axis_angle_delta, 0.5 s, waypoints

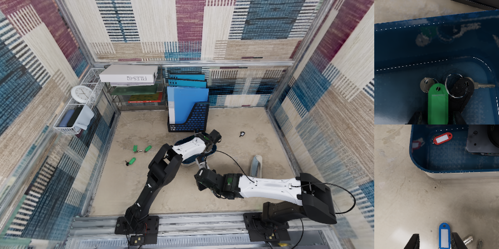R 195 5 107, 56 38 -74, 42 -90 -15, 35. L 398 -19 25, 48 9 -87, 25 -97 4, 35. Camera -96 68 892, 62 -1 -78, -3 -100 -1

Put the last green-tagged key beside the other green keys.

right position: -0.2 -0.5 0.0; rotation: 0.87 -0.46 -0.14 0.3; gripper: 3.5
left position: -0.2 0.0 -0.9; rotation: 0.99 0.13 0.02 0.5; gripper: 3.5
